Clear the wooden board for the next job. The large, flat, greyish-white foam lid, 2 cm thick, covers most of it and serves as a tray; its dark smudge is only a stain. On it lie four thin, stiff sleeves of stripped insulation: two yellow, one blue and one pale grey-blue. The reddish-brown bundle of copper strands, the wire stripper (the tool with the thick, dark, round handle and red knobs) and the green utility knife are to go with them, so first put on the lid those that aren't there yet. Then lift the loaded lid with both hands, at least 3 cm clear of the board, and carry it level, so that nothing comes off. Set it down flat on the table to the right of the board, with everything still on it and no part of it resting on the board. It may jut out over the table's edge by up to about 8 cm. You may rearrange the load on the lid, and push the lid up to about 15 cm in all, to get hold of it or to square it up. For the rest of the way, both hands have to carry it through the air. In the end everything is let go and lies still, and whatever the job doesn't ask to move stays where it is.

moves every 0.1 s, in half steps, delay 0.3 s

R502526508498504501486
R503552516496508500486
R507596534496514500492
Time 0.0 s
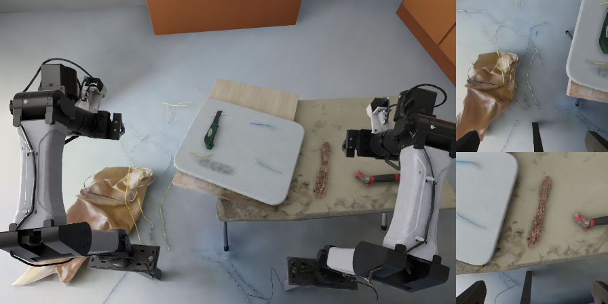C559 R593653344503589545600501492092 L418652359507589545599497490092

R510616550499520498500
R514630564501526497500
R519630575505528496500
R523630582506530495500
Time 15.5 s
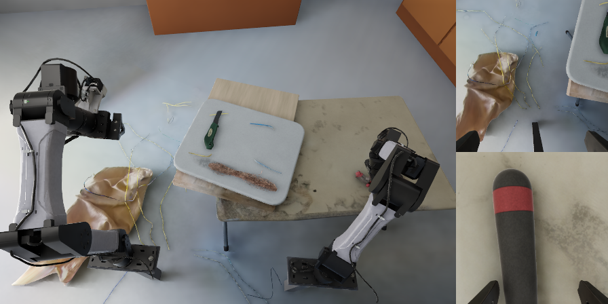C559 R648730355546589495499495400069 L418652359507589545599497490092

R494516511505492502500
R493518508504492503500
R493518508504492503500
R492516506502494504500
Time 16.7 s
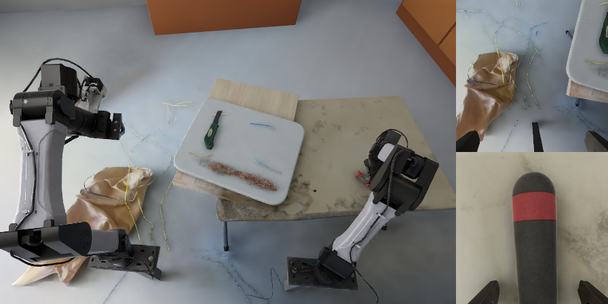C559 R649732358547589500503499400069 L418652359507589545599497490092

R499500498500500500460
R499498498500500500469
R500498496498500501472
R498498496498500501472
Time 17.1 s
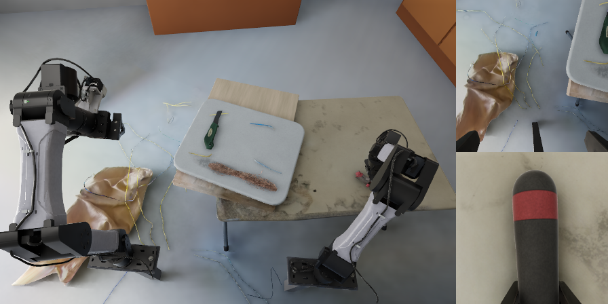C559 R649732358546589501503499400029 L418652359507589545599497490092

R499498498500500500472
R499474498
R499448498
R499398498
R502348499
R489304510503498496490
R480276523509494491490
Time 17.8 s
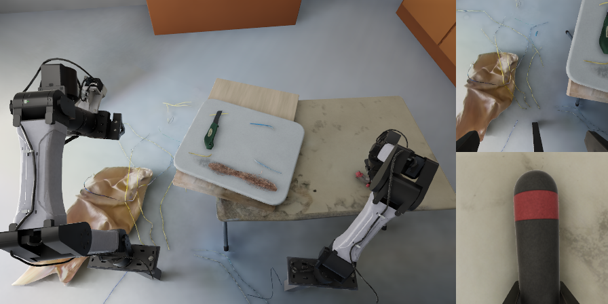C559 R649732357545589499503498400028 L418652359507589545599497490092

R428322529509484491490
R374382532506474493490
R334436531501468497490
R328464529499468498490
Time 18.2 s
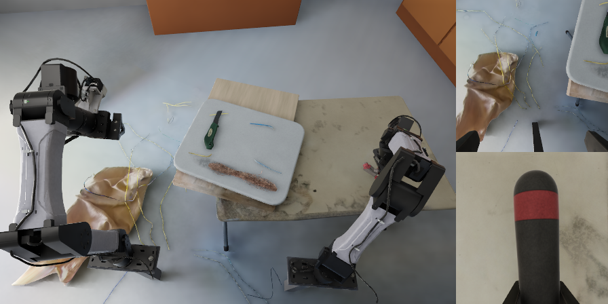C559 R647709360545589502506499400028 L418652359507589545599497490092

R342466525503474496490
R352458529508476494490
R354450533512476492490
R353450535514476491490
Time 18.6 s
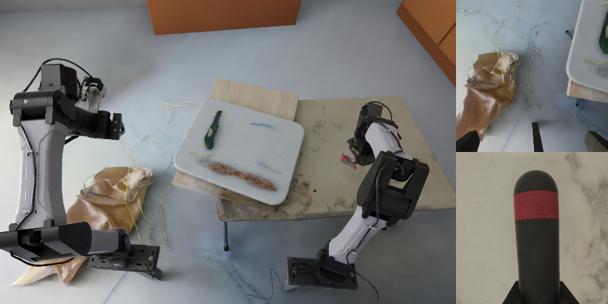C559 R618707367541591508530495405028 L418652359507589545599497490092

R354450533514478491490
R357452534514478491490
R357452540512478492490
R358454551513478494490
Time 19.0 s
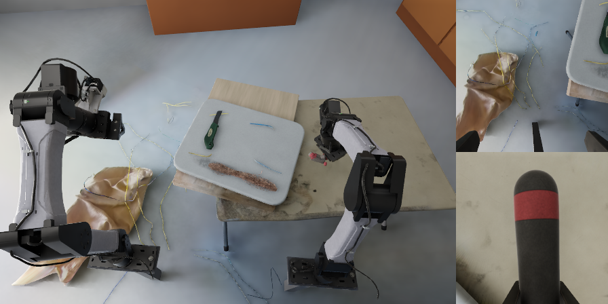C559 R591707372538591517548496412028 L418652359507589545599497490092

R356466551511476495490
R356474545508476494490
R356474541507476492490
R353470544508476494490
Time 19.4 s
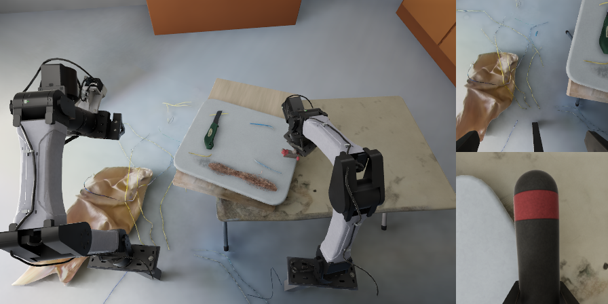C559 R565705379534590527564499423028 L418652359507589545599497490092

R363482542508476494490
R376496536508478494490
R424526522506488493490
R464546512506496493490
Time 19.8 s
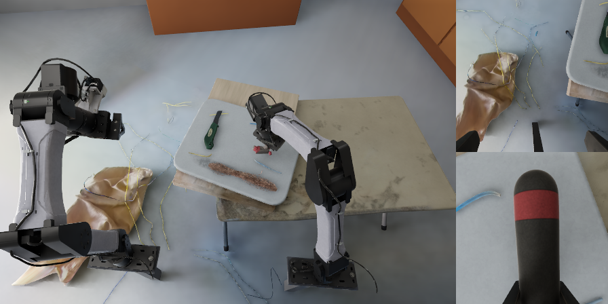C559 R539706386528590533577500436028 L418652359507589545599497490092

R492544512508502494490
R500538515512502497490
R499526521514504498490
R497514526515504500490
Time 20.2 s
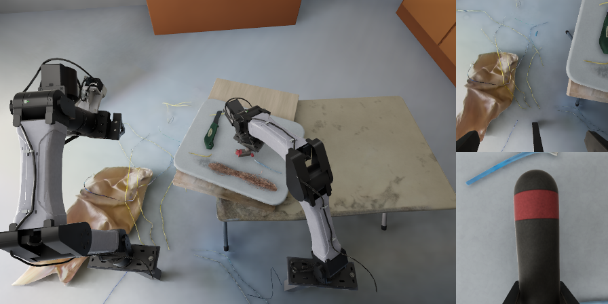C559 R529716386527591531581496442028 L418652359507589545599497490092

R495500527515504500490
R497500521513502499490
R497500517511502499490
R496498515508502498490
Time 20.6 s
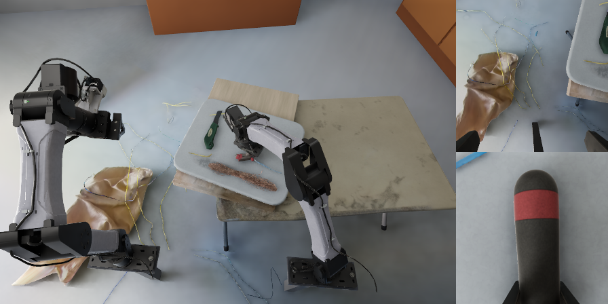C559 R529720386528590533581496442028 L418652359507589545599497490092

R497496512508502498490
R497496512508502498490
R497496512506502499490
R500496509
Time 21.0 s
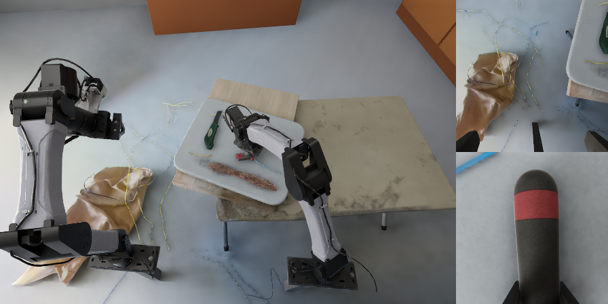C559 R529720387528590534581497441028 L418652359507589545599497490092

R501496506
R500494504
R500494504
R500494504
